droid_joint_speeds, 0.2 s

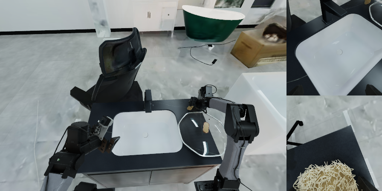R joints -6 121 81 -14 -4 16, 521 -351 22, 58 2 -82, -29 -93 -23, 69. L joints -11 42 44 -41 24 18, 230 201 211, 62 -52 -59, -64 -77 1, 82. Camera -62 64 808, 66 -4 -75, -6 -100 0

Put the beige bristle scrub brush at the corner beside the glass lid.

[0.00, 0.00, -0.01, 0.01, 0.00, 0.00, 0.30, 0.00, 0.00, 0.00, 0.00, 0.00, 0.00, 0.10]
